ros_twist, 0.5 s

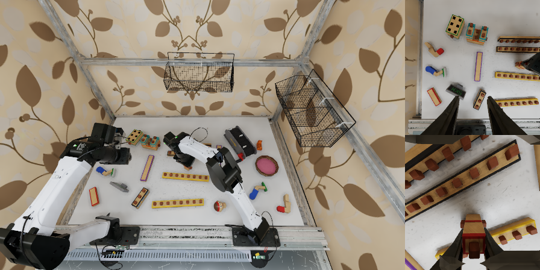R 346 12 51, 16 -9 -98, -48 -88 0, 31. L 270 273 235, 46 -1 -89, -1 -100 0, 50. Camera -112 -76 867, 63 1 -78, 1 -100 0

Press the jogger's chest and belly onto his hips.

right_twist: {linear: {x: 0.004, y: 0.021, z: 0.185}, angular: {x: 0.38, y: -0.08, z: -0.07}}
right_gripper: {position: 0.006}
left_twist: {linear: {x: 0.038, y: -0.037, z: -0.006}, angular: {x: -0.31, y: -0.13, z: 0.10}}
left_gripper: {position: 0.080}
